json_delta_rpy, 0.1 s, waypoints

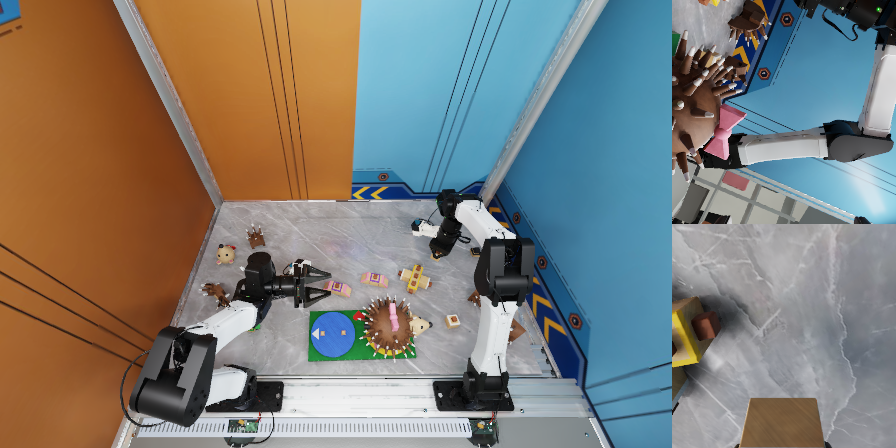R 418 -296 85, 0 -1 -100, 80 -60 1, 31. L 235 84 204, 9 -99 -9, 42 -5 91, 56. Camera -124 56 884, 65 0 -76, 0 -100 -1

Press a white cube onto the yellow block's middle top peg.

{"right": {"position": {"x": -44.7, "y": 51.5, "z": 27.3}, "rotation": {"roll": 0.3, "pitch": 0.1, "yaw": 7.7}, "grip": 0.00}, "left": {"position": {"x": 0.1, "y": 0.0, "z": 0.0}, "rotation": {"roll": 0.4, "pitch": 0.2, "yaw": 0.2}}}
